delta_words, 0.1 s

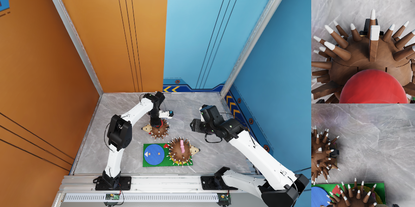R 227 645 376, -21 82 54, 96 27 -3, 56. L 8 761 474, 18 98 2, 5 1 -100, 83. Camera 884, 0 76 65, 100 1 0

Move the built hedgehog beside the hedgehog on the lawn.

R open 1 L right 3 down 6 near 5 tipnear 1 close 1
